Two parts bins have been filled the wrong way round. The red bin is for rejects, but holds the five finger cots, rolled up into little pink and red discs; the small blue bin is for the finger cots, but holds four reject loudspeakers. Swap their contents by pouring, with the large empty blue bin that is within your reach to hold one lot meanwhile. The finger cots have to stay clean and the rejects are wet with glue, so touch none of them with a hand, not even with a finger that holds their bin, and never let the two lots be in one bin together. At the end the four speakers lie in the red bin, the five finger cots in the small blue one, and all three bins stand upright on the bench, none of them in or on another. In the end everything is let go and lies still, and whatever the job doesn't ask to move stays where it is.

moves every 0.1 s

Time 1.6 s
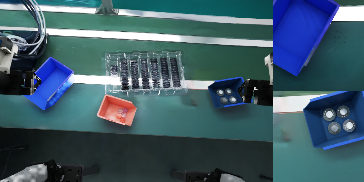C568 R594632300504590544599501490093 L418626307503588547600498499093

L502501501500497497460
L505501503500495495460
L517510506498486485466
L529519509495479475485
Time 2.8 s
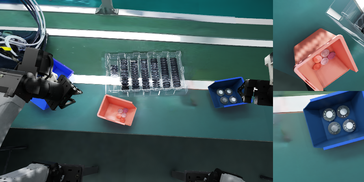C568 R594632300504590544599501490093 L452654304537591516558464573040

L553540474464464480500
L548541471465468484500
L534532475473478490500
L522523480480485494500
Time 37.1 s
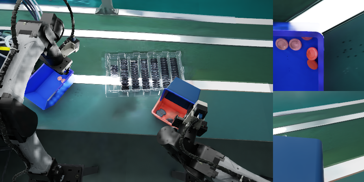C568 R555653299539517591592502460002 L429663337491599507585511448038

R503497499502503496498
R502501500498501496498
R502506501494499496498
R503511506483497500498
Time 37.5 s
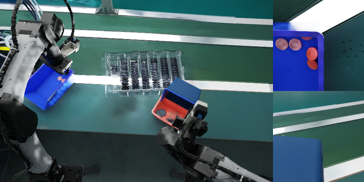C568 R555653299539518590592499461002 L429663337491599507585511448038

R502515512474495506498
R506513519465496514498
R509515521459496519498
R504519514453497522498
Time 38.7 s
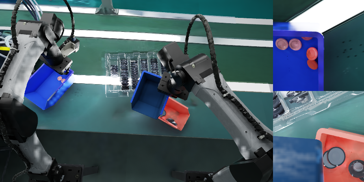C568 R529662311492599513593512465002 L429663337491599507585511448038

R414523471465483510498
R419529474476481506498 L500502504501500500500
R425534479484481505498 L500504507503500500500
R446542483489483503498 L499518509504499500500
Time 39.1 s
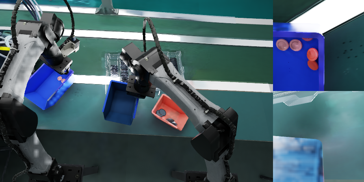C568 R501672308485599494597514482002 L429664337491599508585512448038

R463546488492486502498 L498533511505499500500
R482544493493491501498 L496545506502499500500
R493541495493494500498 L496546505503500500500
R499536495493496499498 L496537506504500500500
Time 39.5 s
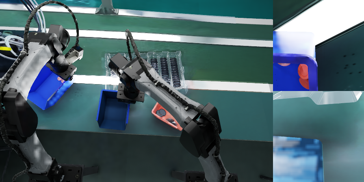C568 R494682307486599491599513490002 L429677336491599505585511448038

R502533493492497499498 L495532505503499500500
R502525492492498499498 L495520506503499500500
R503519492492499499498 L495514505
R503514492493499499498 L495510503
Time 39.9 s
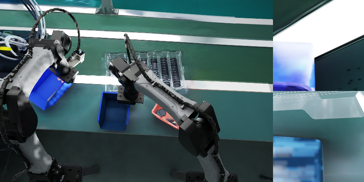C568 R494688307486599490599513491002 L429684337491599507585511449038

R504513491492499499498 L496508501
R505512490492499499498 L496507500
R504511491492499499498 L496507499
R504511491492499499498 L496507499
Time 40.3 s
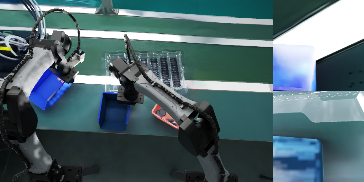C568 R494689307486599490599513491002 L429684337491599508585512449038

R504510491492499499498 L496506499
R504509492493499499498 L497505499
R504506494495499499498 L498504499
R504503495497499499498 L499503500
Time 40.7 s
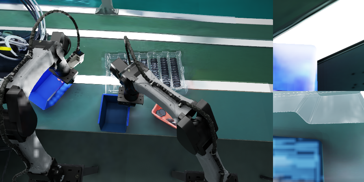C568 R494691306486598485599513492002 L428685337491599507585511449038

R503501497 L500501500
R502500498
hold
hold
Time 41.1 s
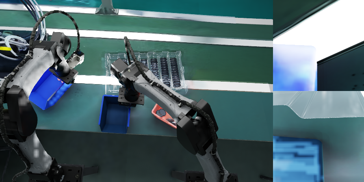C568 R495691305487598484599512492002 L428686337491599507585511449038

hold
hold
R500503499500500500537 L500499500500500500461
R500507498500500500537 L500499500500500500461
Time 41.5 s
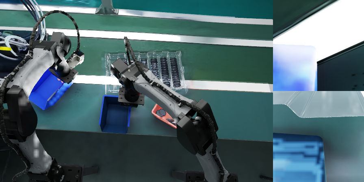C568 R495692305487598484599512492015 L428686337491599507585511449015

R500507499500500500524 L500499500500500500484
R499504501
R497500503
R497500503
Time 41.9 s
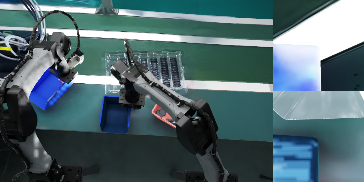C568 R495693304487598482599511492038 L427686337490599507585512449003

R499498501 L500498498
R501497500501499499500 L500498497499500500498
R506485499499499498500 L500491492498500500498
R510473498498499497500 L500484488497500500498
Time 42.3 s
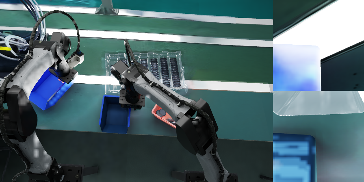C568 R496692303488598481599510492038 L427686336491599507585512449003

R514454509501498499500 L500470482496500500498
R519443518504497502500 L500457479496500500498
R536438529508498504500 L500443487501500500498
R552438534510498504500 L500433495505500500498
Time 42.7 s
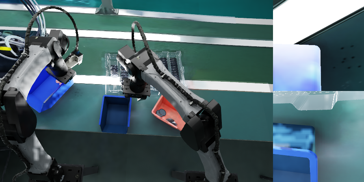C568 R502678311485598485599514493038 L428678333491600501585508448003

R570436532513498504500 L500441500506500500498
R577430531517498505500 L499455501506500500498
R582428523520497504500 L499473496503500501498
R585434515521497501500 L499482494
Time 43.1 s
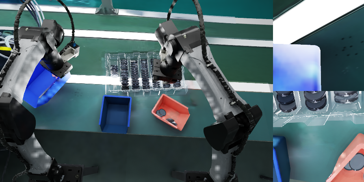C568 R527659322478598500597522492038 L428669334491600504585510448003

R587444505520496498500 L499483496
R587450499520496495500 L499483499504500501498
R587453490520496493500 L499483500504500501498
R588454484522497491500 L499483501505500501498
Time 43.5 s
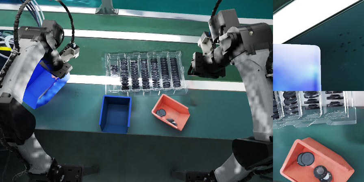C568 R557644320481597517598520493038 L428668333491600503585509448003

R587457474522497488500 L499484501505500501498
R585460469523498486500 L499488500504500501498
R575470465522500484500 L499494501
R566480464520501483500 L499500501
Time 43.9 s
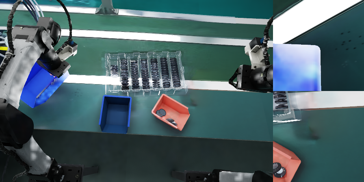C568 R584634307493594534599510491038 L427664333491599508585511449003

R543491473514501486500 L500503501
R527496486510500490500 L500503501
R514497500507499493500 L500503501
R508497506506499495500 L500503501
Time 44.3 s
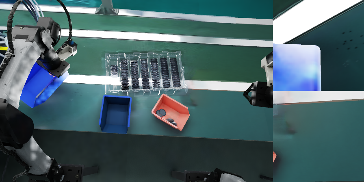C568 R592634299500592539599504490038 L427664333491599508585512449002

R506493507506499496500 L501503501
R505492506506500497500 L501503501
R504492505506500497500 L500502501
R503492505505501497500 L500503501
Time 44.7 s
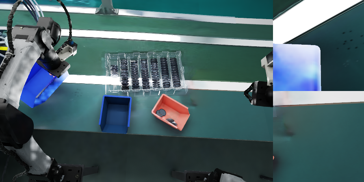C568 R593634300501591541600503491038 L427664333491599508585512449003

R503493504505501497500 L500502501
R502494502503501498500 L500502501
R501496501 L500502501
L500502501
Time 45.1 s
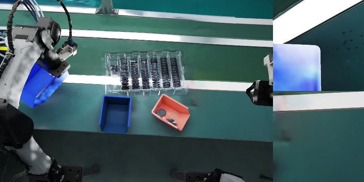C568 R594633300504590543600501491038 L427664333491599508585512449003

L500502501
hold
hold
hold
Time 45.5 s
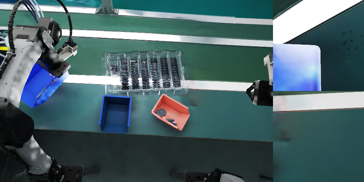C568 R594633300504590543600500491038 L427664333490599507585512449003

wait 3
L503500499
L505500499
L521499493500501499498
L537498487500503500498
L557496477500508500498
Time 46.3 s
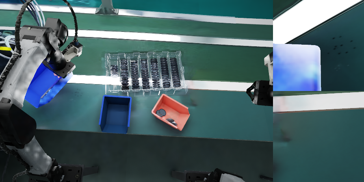C568 R594633300504590544600500490038 L432664333490599507585512448003

L568494468499511499498
L570488463500513499498
L569484462501513499498
L566485458500514499498
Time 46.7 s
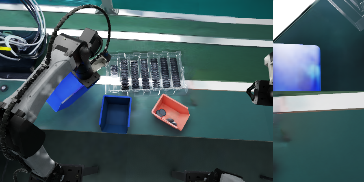C568 R594632300504590544600500490038 L460664322492599509572512432003

L565487456499515500498
L564485457499517498498
L565482459500518497498
L566482460500519493498
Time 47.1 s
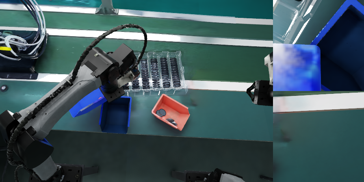C568 R594632300504590544600500490038 L483659309497599513556512418003

L567485459499520491498
L568488458497521489498
L570487459496522486498
L570484460495522483498
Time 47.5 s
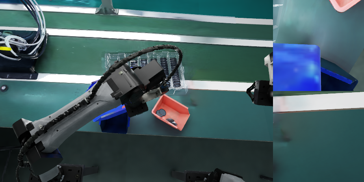C568 R594632300504590544600500490038 L505654295512598512537507407003

L569483462495522481498
L561485467495519483498
L555488473496516484498
L539492482497512488498
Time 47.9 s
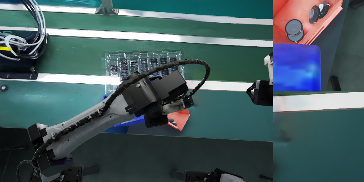C568 R594632300504590544600500490038 L521650286527596507522501403003

L526495488497508492498
L515497493498506495498
L509497496498504496498
L505499496499504497498
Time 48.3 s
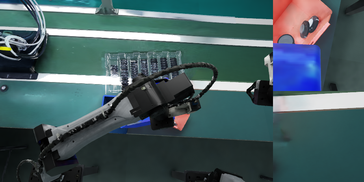C568 R594632300504590544600500490038 L526649284532595504518498402003

L505498496499504497498
L505499496499504497498
L504499497499504497498
L504499497499503498498
L503499497
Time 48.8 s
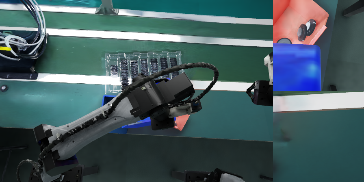C568 R594633300504590543600501490038 L527649283533594503516497401003

L501500498
hold
hold
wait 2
L503498500499500497498
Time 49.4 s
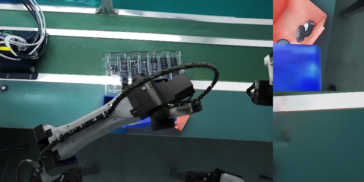C568 R594633300504590543600501490038 L528649283534594502515497401003

L505495501499500494498
L503485503497500486498
L500473506495499478498
L488456513495497469498
